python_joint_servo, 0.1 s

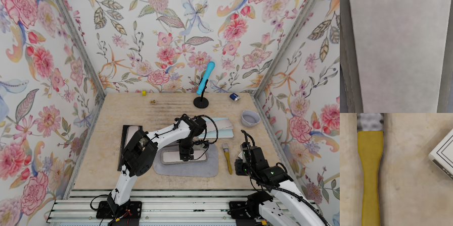R joints 17 38 26 -47 10 17, 186 -275 83, 53 -2 -85, -4 -100 0, 39. L joints -50 121 100 -69 0 37, 260 -5 70, -1 1 -100, -100 -6 1, 90. Camera -124 67 863, 64 1 -77, 0 -100 -1
right.servo_j([0.301, 0.668, 0.453, -0.829, 0.168, 0.290])
right.gripper.move(0.039)
left.servo_j([-0.865, 2.112, 1.740, -1.210, 0.002, 0.647])
left.gripper.move(0.090)

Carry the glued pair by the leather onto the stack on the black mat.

right.servo_j([0.301, 0.668, 0.453, -0.828, 0.168, 0.287])
right.gripper.move(0.038)
left.servo_j([-0.867, 2.117, 1.723, -1.192, -0.002, 0.638])
left.gripper.move(0.092)
